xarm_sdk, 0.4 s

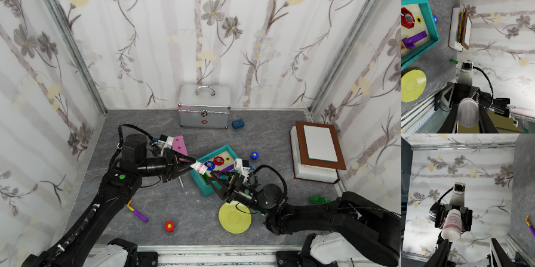R 211 16 235, 47 87 16, 7 14 -99, 51. L 237 86 277, 25 -93 -28, 7 -27 96, 25. Camera -127 59 881, 63 -1 -78, -1 -100 0
right.set_servo_cartesian([210.6, 16.4, 235.4, -81.0, 0.3, -28.4])
right.set_gripper_position(450)
left.set_servo_cartesian([237.2, 86.1, 277.4, 106.0, -0.3, 15.2])
left.set_gripper_position(220)

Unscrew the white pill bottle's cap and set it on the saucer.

right.set_servo_cartesian([203.5, 1.6, 235.9, -80.4, 0.4, -29.0])
right.set_gripper_position(453)
left.set_servo_cartesian([241.3, 87.8, 276.3, 106.0, -0.8, 16.8])
left.set_gripper_position(0)
